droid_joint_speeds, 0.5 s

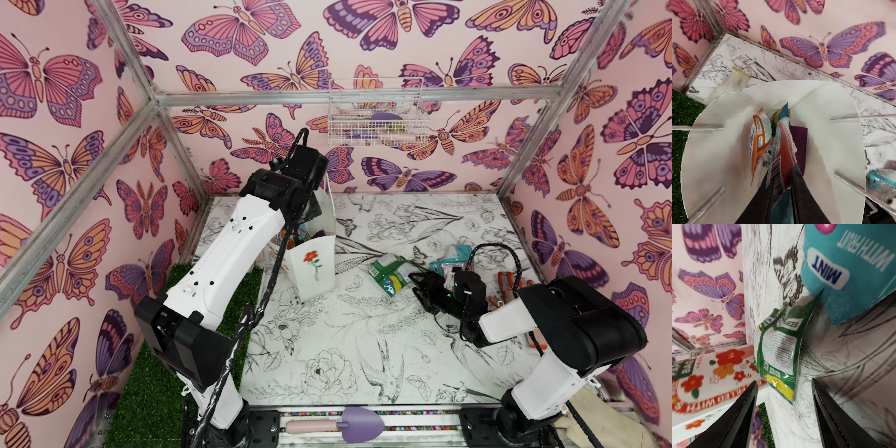R joints 15 103 20 51 -19 75, 345 -159 34, 71 52 -48, -35 -32 -88, 56. L joints -28 103 112 -69 -23 -45, 407 168 285, 58 13 -80, 36 -92 12, 14. Camera -52 69 798, 64 0 -77, -1 -100 -1

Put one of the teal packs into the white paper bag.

[0.01, -0.01, 0.00, -0.02, 0.00, -0.01, 0.41, 0.01, 0.03, -0.08, 0.07, -0.01, 0.02, 0.89]
